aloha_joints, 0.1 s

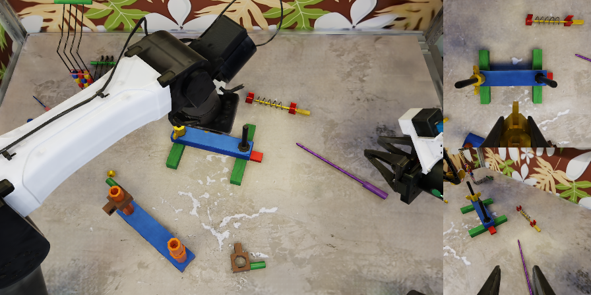R joints -23 54 32 -20 -55 -37, 278 -265 187, 69 60 -41, 65 -76 -1, 33. L joints -44 111 105 -65 -9 -26, 343 22 182, 34 -10 -94, -27 -96 1, 25. Camera -6 -5 720, 48 1 -88, 1 -100 -1
[-0.763, 1.930, 1.832, -1.134, -0.155, -0.457, 0.26, -0.393, 0.946, 0.558, -0.346, -0.965, -0.646, 0.36]

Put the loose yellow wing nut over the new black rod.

[-0.814, 2.059, 1.980, -1.146, -0.174, -0.512, 0.00, -0.393, 0.946, 0.558, -0.346, -0.965, -0.646, 0.37]
